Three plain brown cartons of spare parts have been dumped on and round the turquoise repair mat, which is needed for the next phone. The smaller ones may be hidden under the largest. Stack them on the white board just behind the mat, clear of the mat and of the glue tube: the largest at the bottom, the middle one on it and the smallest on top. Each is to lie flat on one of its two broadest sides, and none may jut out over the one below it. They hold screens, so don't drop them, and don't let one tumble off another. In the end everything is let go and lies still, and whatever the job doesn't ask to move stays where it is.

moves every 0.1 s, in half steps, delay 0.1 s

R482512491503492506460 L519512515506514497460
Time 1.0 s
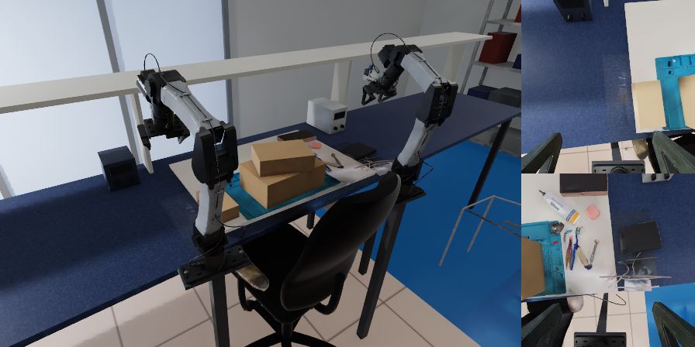C531 R618608579476588541588502547093 L422608474479588543588498548092

R464522478506482510460 L539524532514528496460
R448526466509474516460 L558528544521540495460
R438520455514468521460 L571522545526548494460
R432520453516466522460 L576518545526550494460
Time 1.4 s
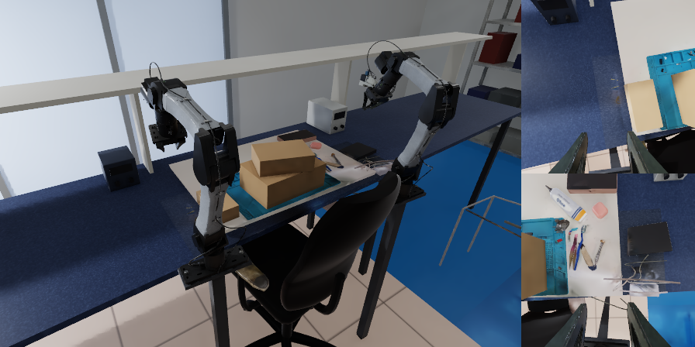C531 R613615577470586540585505553032 L426615479486586548592493538031

R431524452515464524478 L577518548527552492479
R431528452513464523500 L577520550527554492500
R432528450511464522500 L578520549527554492500
R432528450511464522500 L579520547527554492500
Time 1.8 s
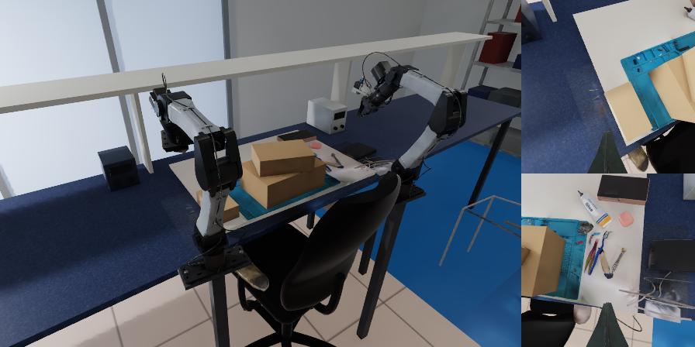C531 R603621571454579540574509567000 L435621487503580559598486514000

R431528452511464522500 L580518545529554493500
R432530450511464522500 L581516543529552493500
R433530451511466522500 L582516542529554493500
R434528449511466522500 L580516541528554490500
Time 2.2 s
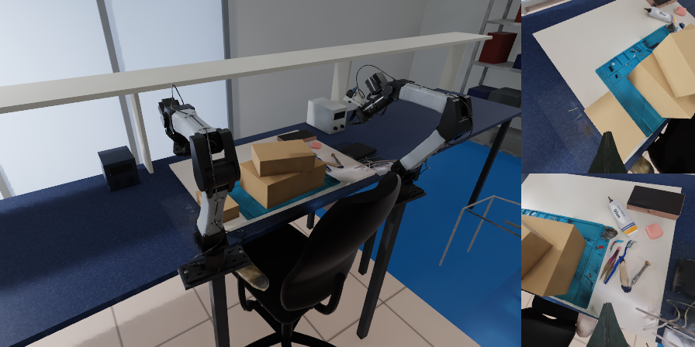C531 R591629565440572535559511580000 L445627495521572566598483488000

R436528450508466523500 L578520541526554489500
R439528449508466523500 L577526543524554488500
R439528449507466522500 L578528541524554488500
R440526447509466521500 L579526540526552489500
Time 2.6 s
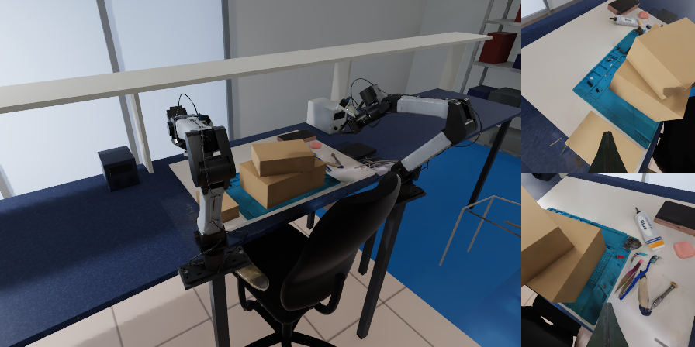C531 R580636559427562528543510590000 L455632503540563567591482462000

R440524447509466521500 L580526538526552489500
R441524448508466520500 L579526535524552488500
R442526451506466519500 L577526534524554488500
R444530452505466516500 L575526533524554488500
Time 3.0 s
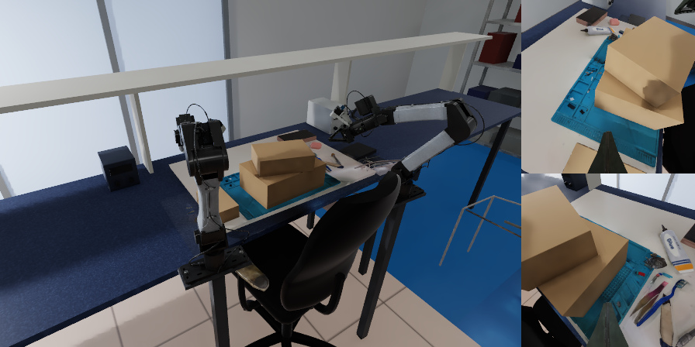C531 R570641553416551519526508596000 L466638512558554561578484440000

R445530450506466514500 L574522535526552489500
R463518462503474511500 L553504524523538492500
R470514466504476509500 L547494523524536493500
R469508470508476511500 L541484529529534493500
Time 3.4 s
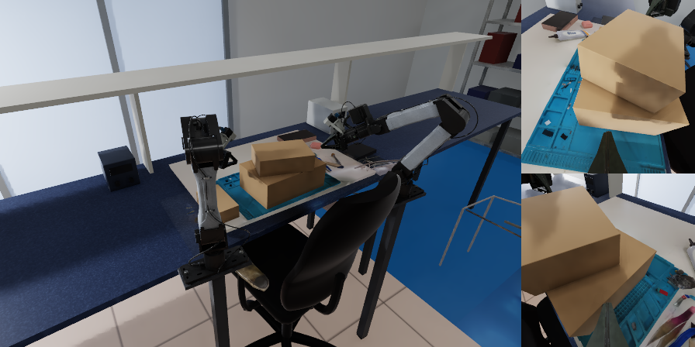C531 R562645548411544508512507599000 L475646516573547550563484424000

R468510467508476511500 L543486534529534493500
R478510473505480507500 L533482527525526495500
R484506475503484506500 L527476526525524495500
R484500480505484507500 L524474527523522494500
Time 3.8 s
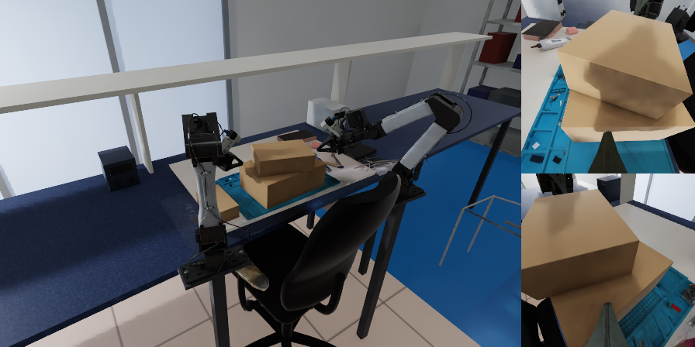C531 R557647545408540502504505600000 L480649519580543543552487416000

R484500480505486507500 L523476526523520494500
R485502481504486505500 L523480521521518495500
R487502482504486505500 L521478520521518495500
R487500482506486506500 L520478522519518494500
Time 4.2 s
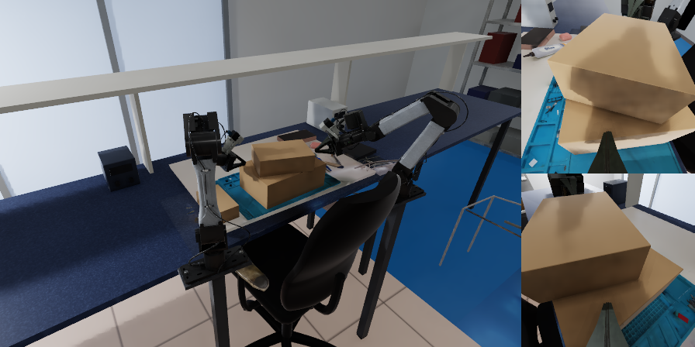C531 R555648543407538498499503600000 L483650521583540539546490412000

R487498482505488507500 L520478522519518494500
R491498484504488505500 L516478517516514495500
R494498486503492504500 L514476512514512496500
R497496489503492504500 L510474510514508496500
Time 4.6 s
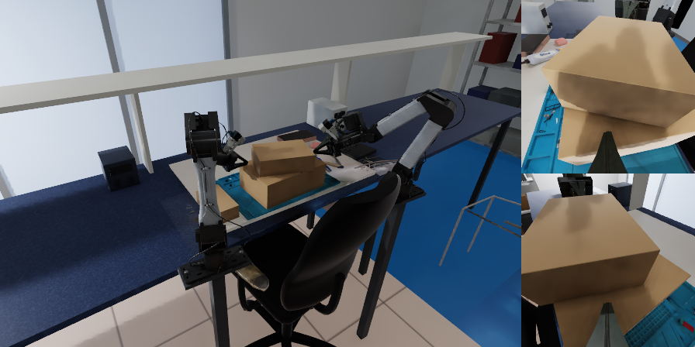C531 R554649542407536495496502600000 L485651523585538536542493409000

R496496491503494504500 L508474511514508496500
R498496492504494502500 L508476511511506497500
R498496492502494501500 L508476511511506497500
R498496492 L507480508508506498500
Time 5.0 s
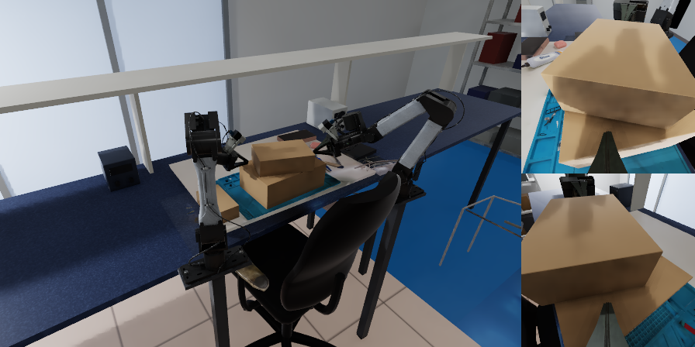C531 R553648542407535494494502600000 L485650524586537536540494409000

R498496495 L504486505506504497500
R499498497 L501494503
hold
hold
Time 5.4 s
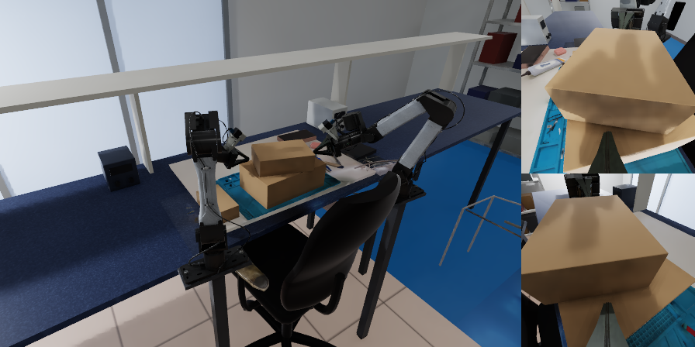C531 R553648541407535492492501600000 L486648524587534535538497408000

hold
hold
R499496502
R498496504
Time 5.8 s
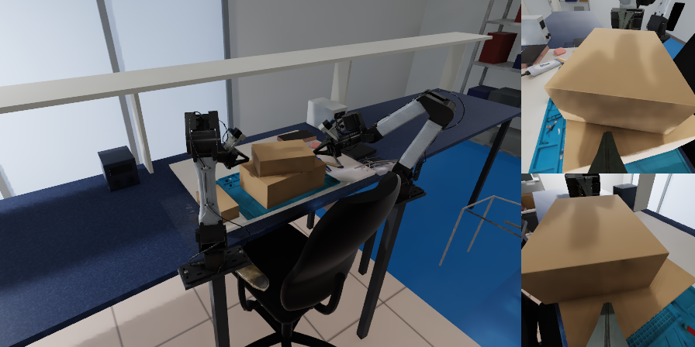C531 R553649540407535492492501600000 L486648524587534535538497408000

R496494503
R496494503
R496494503
R483494498 L515500501
R468494492 L532500504
R461492493 L541504499493498501500
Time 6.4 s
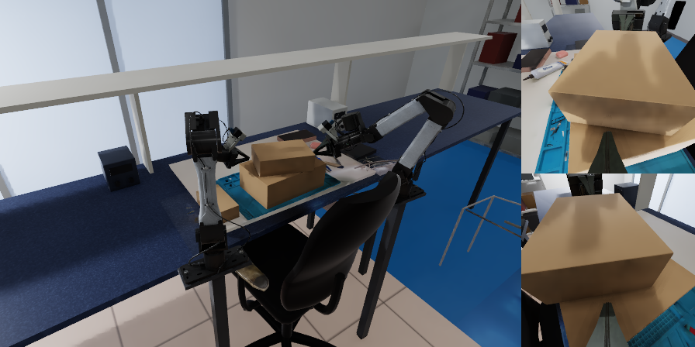C531 R552649539407536491491502600000 L487647526587533536537501407000

R459490501503506504500 L540512492487496500500
R468488505500508504500 L532516487484496500500
R475488505500506504500 L530514482485498499500
R478478495499500506500 L543508471487506495500
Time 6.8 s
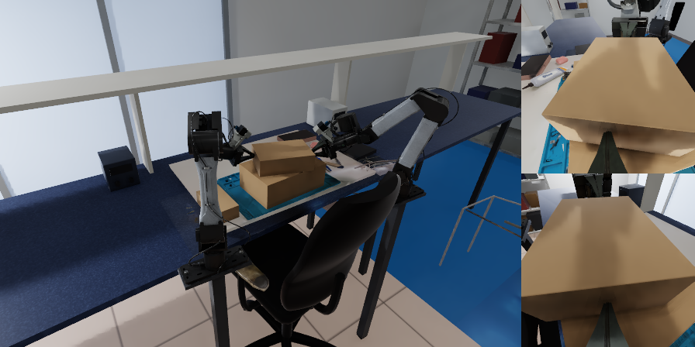C531 R548649537407535489489500599000 L491646528588532536537502407000

R479468489500496509500 L556500459490516493500
R481462485501492512500 L564494452491520491500
R481454481501490514500 L568488448493526487500
R479434475503482515500 L568470448490520488500
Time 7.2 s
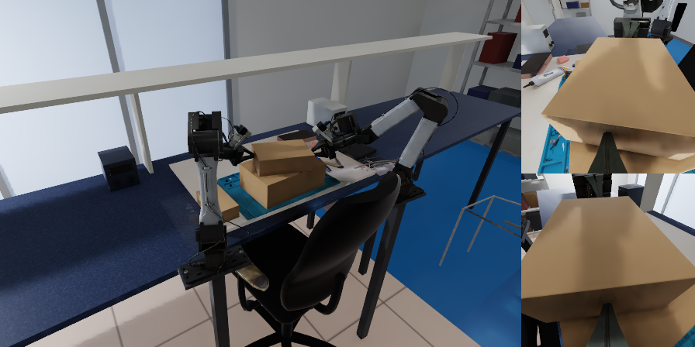C531 R547649537407535489489500599000 L491646529587532537538501408000

R479414471504474518500 L568450448489516487500
R479404475505458521500 L568446441486500488500
R480396478508444527500 L566440436490488490500
R475394491512438533500 L563444436490480490500
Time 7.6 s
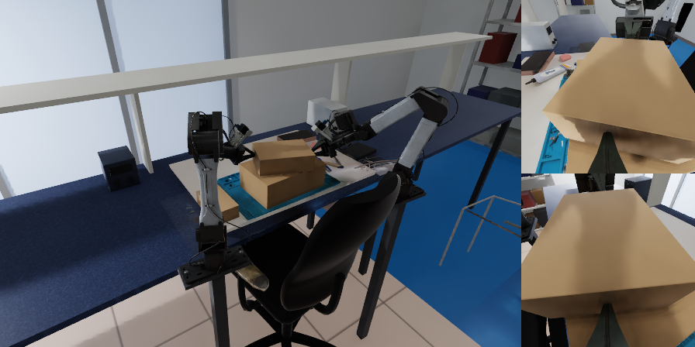C531 R547648537410539482483505598000 L492643527585533541544500410000

R472400497513434534500 L561454444490476490500
R474418502510436532500 L568474450492478489500
R472430506506438535500 L570490454494478490500
R472450492504448534500 L568514457494490490500
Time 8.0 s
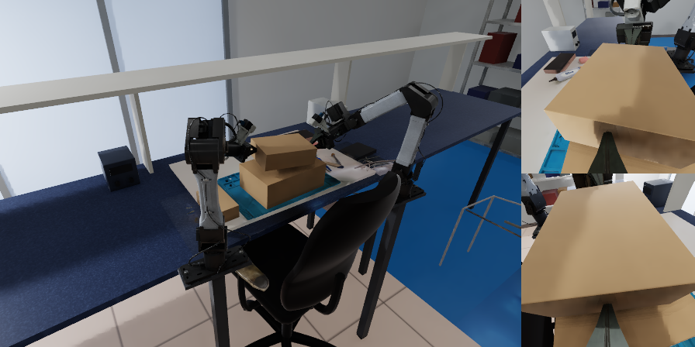C531 R546645544415539465465507593000 L494637524574532559561503421000

R474466477504456531500 L564532457494502490500
R478466456502464530500 L556534459494510490500
R479462450499468527500 L552530462495516493500
R482474452498474521500 L550534466494518494500
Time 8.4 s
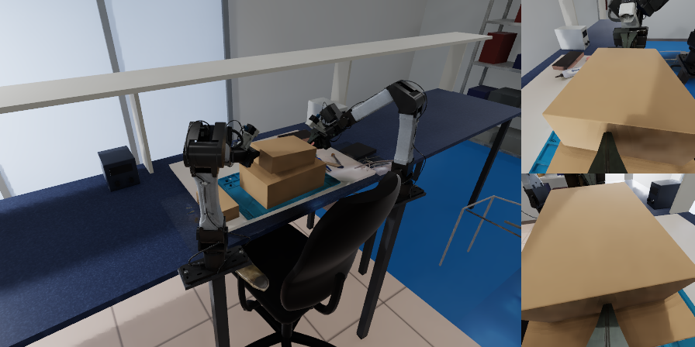C531 R544649550416537460458504591000 L496641522569530566568503427000

R487488452496476516500 L547546466490516497500
R491494466496482512500 L537548470488512498500
R497500476496488507500 L526540473488508498500
R504500488497494505500 L515524476491504500500
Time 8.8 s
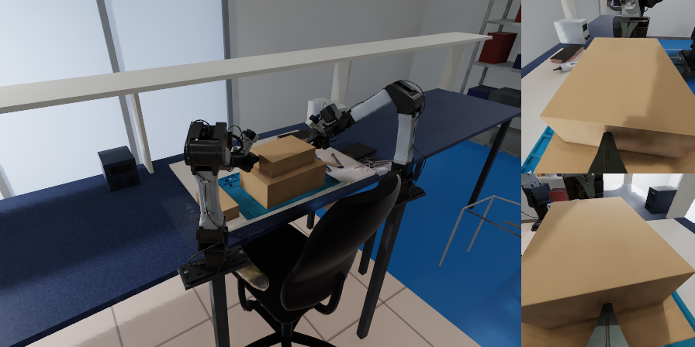C531 R543649551415536460458501591000 L496646521568532566569501428000

R507500499498496504500 L505524478491502500500
R509500505499498502500 L501524478489500499500
R514498508 L494522474491500500500
R517494507 L489520469491500500500
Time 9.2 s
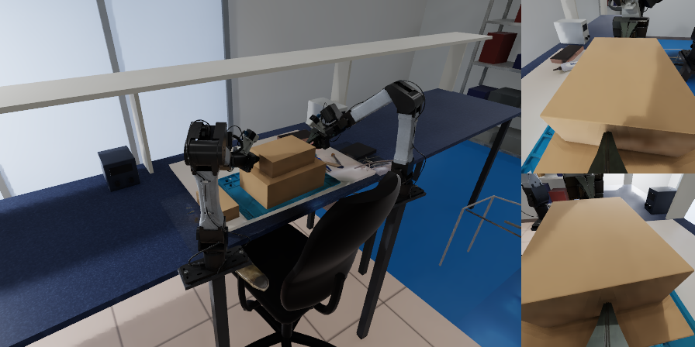C531 R544649551415536460458501591000 L496646521568532566569500428000

R518490509 L487516466491500500500
R515484515 L487510466493502501500
R514482516 L479504471
R515480515502500505500 L478500473
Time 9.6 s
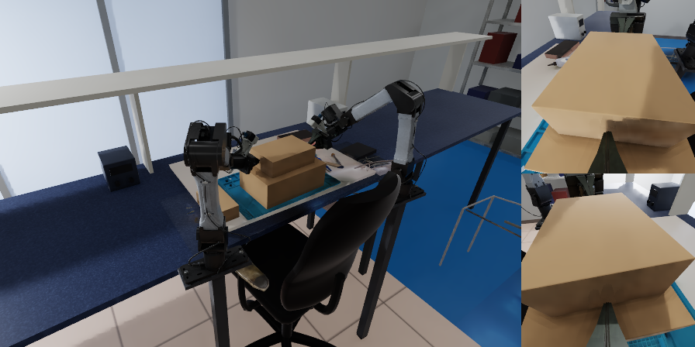C531 R547649552416536459457503590000 L495647519570534563568497427000

R513482514 L480502474
R509482509503500506500 L485504476
R505482507503498506500 L489510478
R504482505503500506500 L490512481
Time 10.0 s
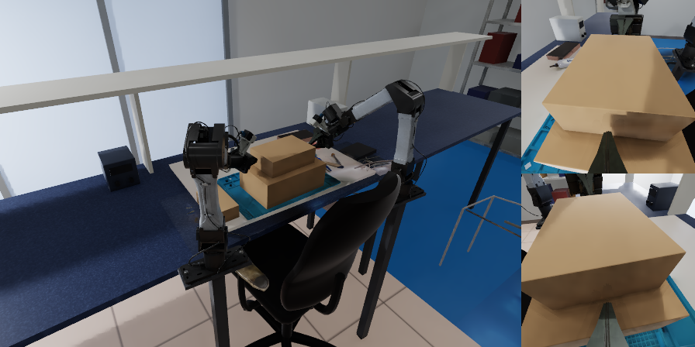C531 R548649553416536459457503590000 L494645518570534563567498426000

R503482506503500506500 L490512481
R503484506 L490512481
R503484506 L492512482
R502484505 L493508487
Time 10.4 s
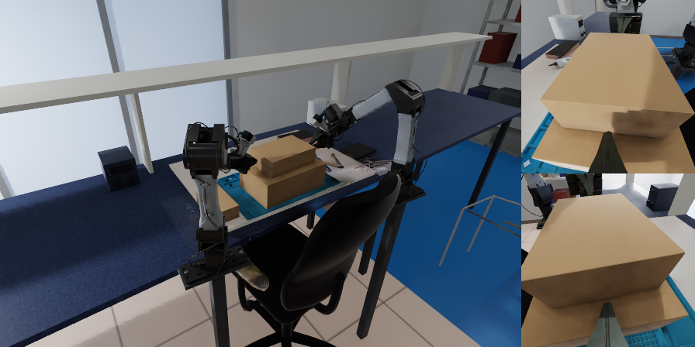C531 R548649553416536459457503590000 L493646517570534563567498426000

R499486502 L494506494
R499486502 L495504497
R500490500 L496504500
R500494500
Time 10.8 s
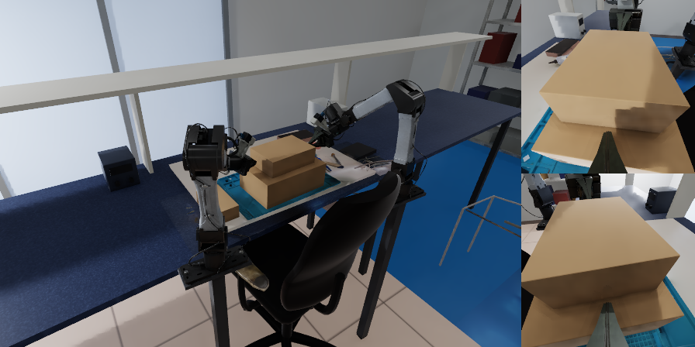C531 R548648554416535459457502590000 L493647515570535563568497427000

hold
hold
hold
R518500509498508504500 L483506493499498502500
R536500517495518509500 L466510484495498504500
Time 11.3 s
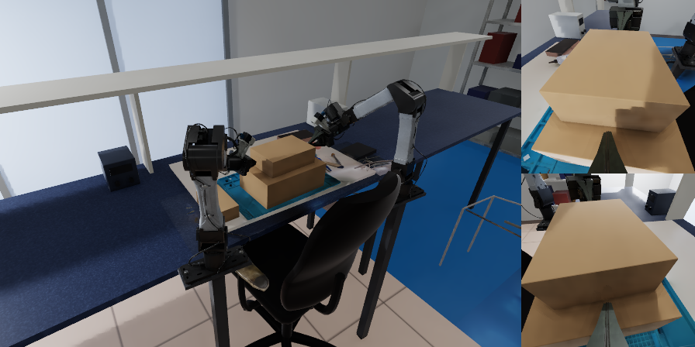C531 R548646554415534460457499590000 L492647515569535563568497427000

R553532515490520506500 L455518483494500508500
R558572506479518500500 L455520487497504510500
R546584499476512494500 L468514492501508507500
R534592500474510493500 L479526505500510509500
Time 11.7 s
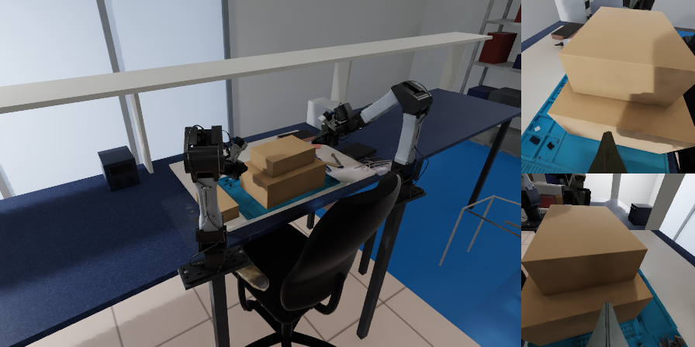C531 R555647560408526470467489594000 L483652512565543563572495430000

R524596502476510494500 L490540515498510508500
R520592497473508490500 L496536520499508506500
R512586495472508489500 L498526521502506505500
R503574499475508491500 L497520523504504505500
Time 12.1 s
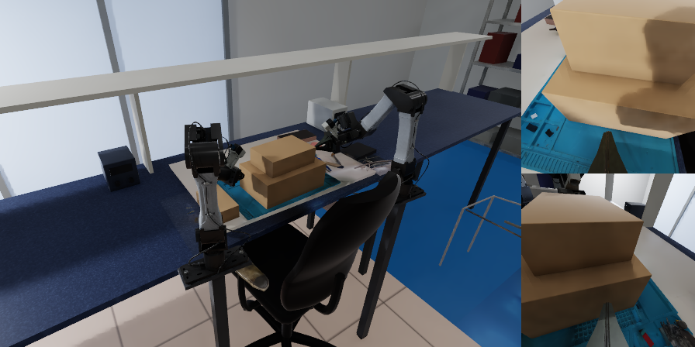C531 R557654563406522474471489595000 L481660511564548559570495429000

R503576499473508490500 L497524523502504505500
R506570492473508488500 L496518520
R505560491475508487500 L497510519
R499554493477508488500 L497506519
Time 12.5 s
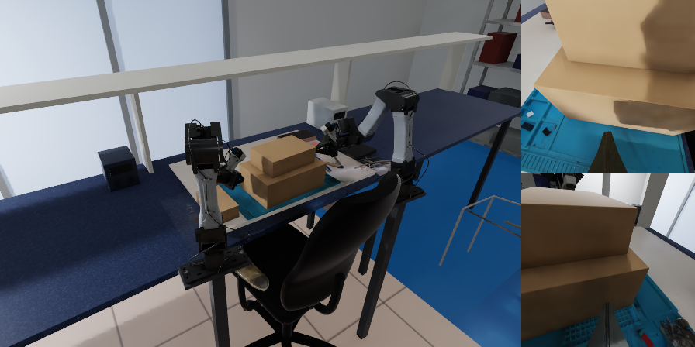C531 R556659564405519476473490596000 L481664512564550558569495428000

R496554495479508489500 L497508519
R493558496478508486500 L498512517
R492556498478508486500 L497514514
R489552499482508488500 L498514512499500502500
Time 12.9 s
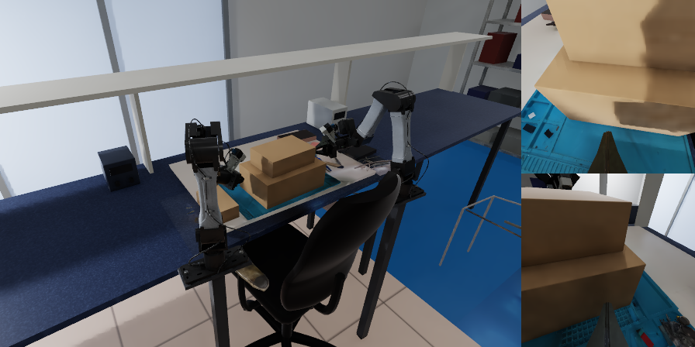C531 R555660566404518477475493597000 L480665513564550559569497427000

R489546499483508489500 L499514511
R493542496485506490500 L499510511
R496538495485506490500 L500508509
R498538495488504489500 L500506509
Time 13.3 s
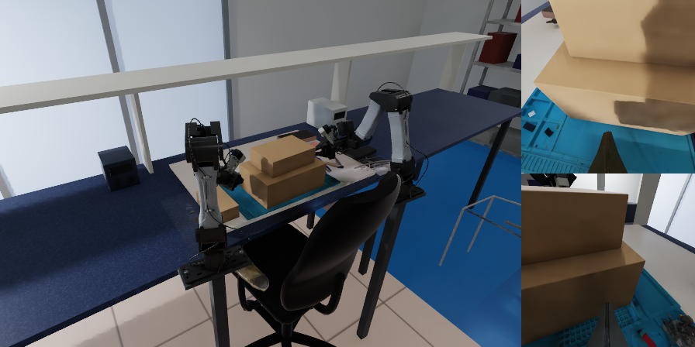C531 R554662566404518478477494597000 L480666513563550559569497428000

R498538495488504489500 L502506510
R498538495488504489500 L502506510
R498532495490504490500 L500502509
R500522496492504494500 L501496507
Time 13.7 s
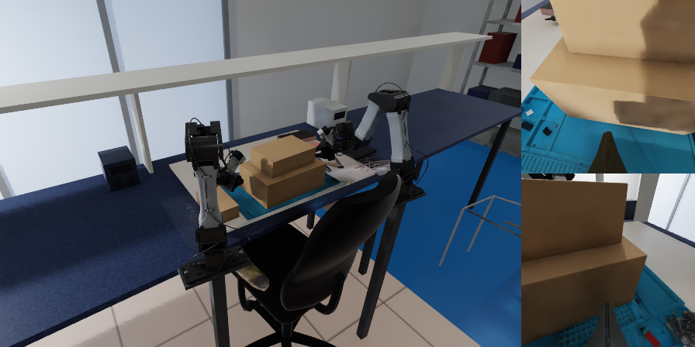C531 R553664566404520478478498597000 L480667513563551558569497428000

R501512498496502495500 L501494507
R502508496 L501492507
R502504496 L501494507
R502502496 L502494505
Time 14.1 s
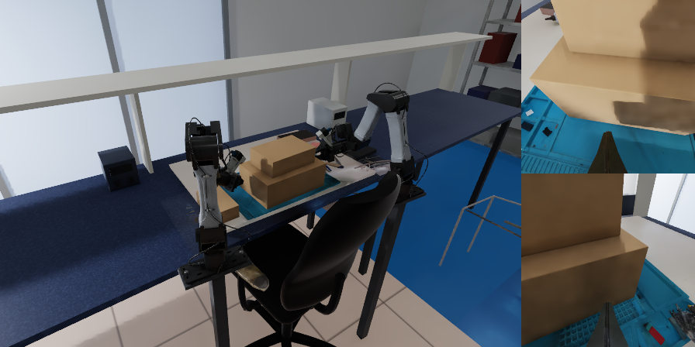C531 R553666566405521479479501598000 L480667514563551558569497428000

R502502496
R502502496
R502502496
R502502496
R502502496
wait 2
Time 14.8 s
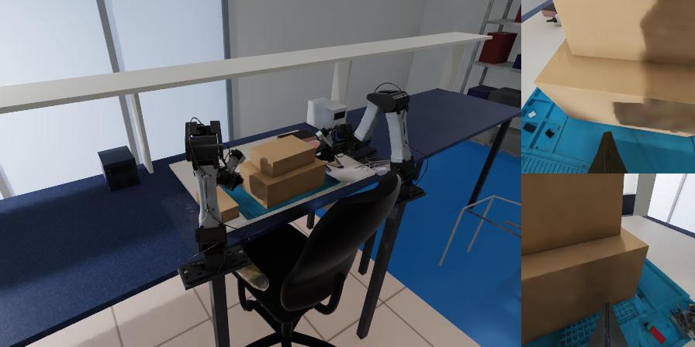C531 R553667566405522479479501598000 L480667514563551559569497428000

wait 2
R488498489 L513500509
R475500480 L527500517
R467498478 L532502521
R467502485 L531506519494498499500
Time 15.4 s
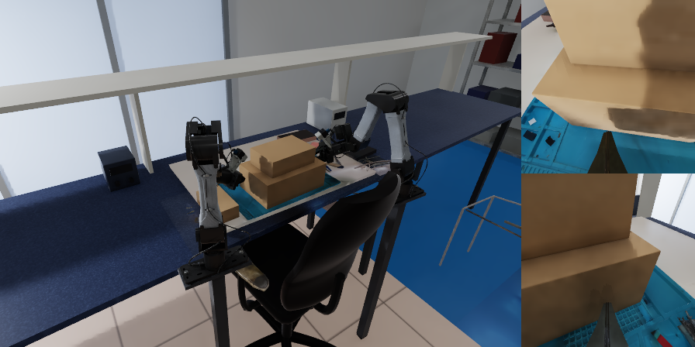C531 R551666563405521477476500597000 L482666516564549559568500427000

R476502490496504500500 L524502515495498497500
R481500490496502500500 L521498511
R481494467495488502500 L536484505503508495500
R483490448495478504500 L546472502507516490500
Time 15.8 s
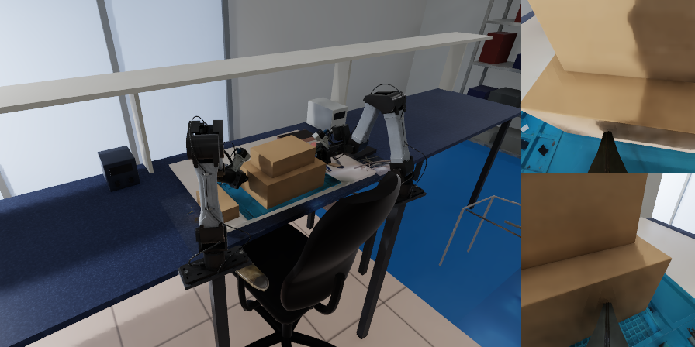C531 R549667561405521478478500597000 L484667518564550558569497427000

R483482439496472507500 L555460500511522488500
R481476429495466509500 L562448499515526485500
R480450431498464512500 L565420501519528485500
R479424430500464516500 L567392502523530483500
R478416431502464517500 L564384503523530483500
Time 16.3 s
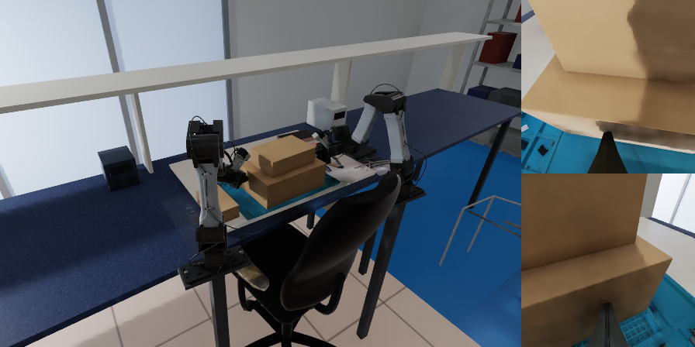C531 R549667561405522478478501597000 L484667518564551558569497427000

R477408433503464520500 L564378503527530483500
R468408440505464521500 L560378511532532483500
R462412448507462522500 L556380518533532481500
R450414458507462524500 L552382530535534480500
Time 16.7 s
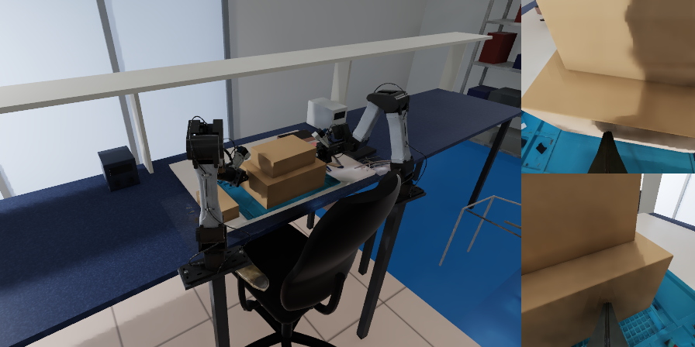C531 R549666560406524477478506597000 L484665517564553556569494428000

R441412462510460528500 L550384538537536477500
R430418470508460527500 L546394545536538474500
R422430472504458522500 L552410543531542471500
R416436483503462520500 L549416549529544470500
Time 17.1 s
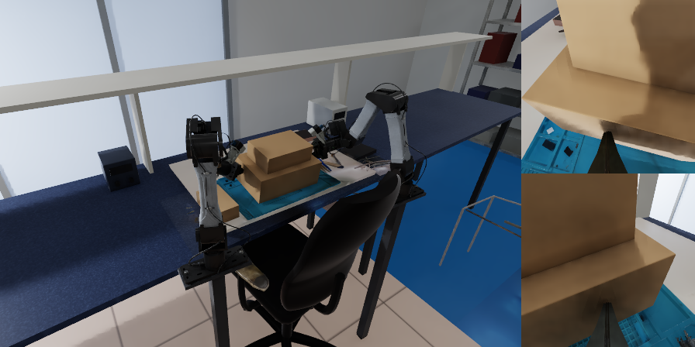C531 R544663566405523478478503598000 L478662525562549561571498430000

R413436490505466521500 L546416554532542470500
R426432472505466521500 L561408535533544472500
R425434476503468520500 L562412533531544471500
R418436484503470520500 L559416538529544470500
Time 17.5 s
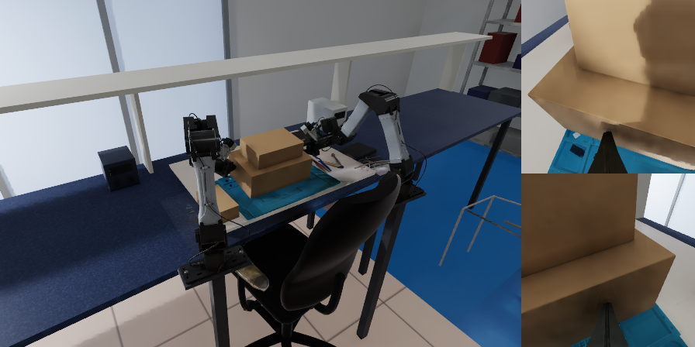C531 R537663575405523479480503598000 L471663535562545565573498432000

R424436477505470521500 L565420530527544471500
R423438479504472518500 L563422531527542471500
R417438485505474516500 L559424538527540471500
R423436479507472517500 L564426529524540472500
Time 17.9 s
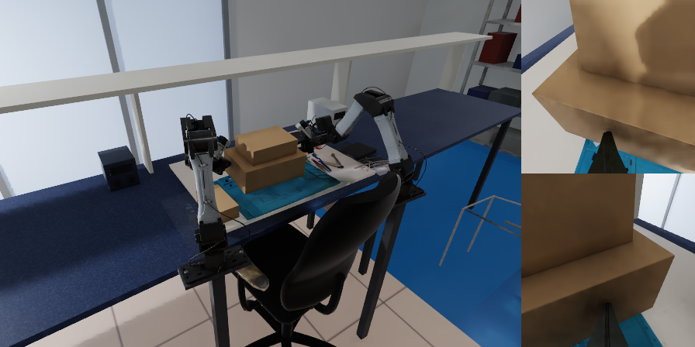C531 R532664582404522481482504598000 L465663544563539567574499432000

R419436482507474517500 L563430531523540474500
R414442488507476517500 L557436537521538473500
R420444480507476517500 L564440529519538476500
R417448481506478514500 L563446531517536477500
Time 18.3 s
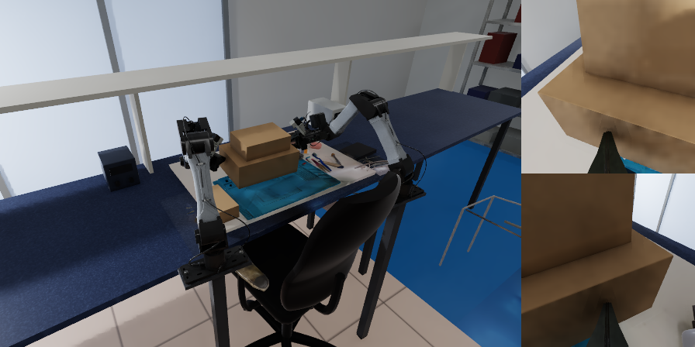C531 R525663591404522483484503599000 L458663553564531571574499433000

R412448487504480514500 L557448537518536478500
R417444481508480515500 L563444531519536481500
R415444482506480514500 L559446534517534482500
R410448486505480512500 L553450542517534482500
